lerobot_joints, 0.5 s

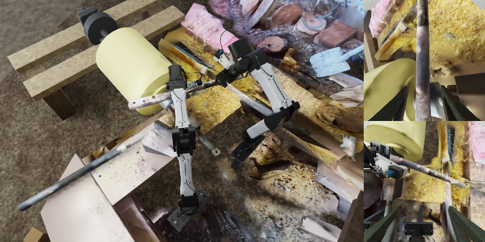R joints -13 76 98 -83 -7 -12, 272 -273 311, 49 1 -87, 1 -100 0, 92. L joints -38 137 141 -65 13 77, 424 -151 166, 23 -47 -85, -83 37 -42, 63. Camera -100 377 1208, 34 -34 -88, -71 -71 0
{"right_j1.pos": -13.3, "right_j2.pos": 75.6, "right_j3.pos": 97.7, "right_j4.pos": -83.4, "right_j5.pos": -6.6, "right_j6.pos": -11.8, "right_grip.pos": 100, "left_j1.pos": -38.4, "left_j2.pos": 137.1, "left_j3.pos": 141.0, "left_j4.pos": -64.8, "left_j5.pos": 13.1, "left_j6.pos": 76.8, "left_grip.pos": 68}

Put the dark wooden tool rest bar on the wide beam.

{"right_j1.pos": -13.3, "right_j2.pos": 75.6, "right_j3.pos": 97.7, "right_j4.pos": -83.4, "right_j5.pos": -6.6, "right_j6.pos": -11.8, "right_grip.pos": 100, "left_j1.pos": -39.0, "left_j2.pos": 140.5, "left_j3.pos": 141.8, "left_j4.pos": -60.8, "left_j5.pos": 12.9, "left_j6.pos": 76.9, "left_grip.pos": 67}
